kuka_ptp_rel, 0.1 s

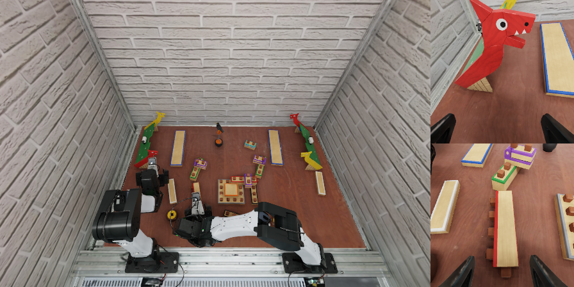R joints 80 126 81 -17 52 56, 210 140 53, 82 15 -56, 18 -98 0, 64. L joints 4 92 21 45 -13 7, 376 367 76, 86 28 -43, 21 -96 -20, 93. Camera -118 65 903, 63 0 -78, 0 -100 0

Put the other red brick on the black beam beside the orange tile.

R: PTP_REL {A1 -0.19, A2 0.63, A3 0.10, A4 0.65, A5 0.21, A6 -0.05}
R: GRIP(63.1)
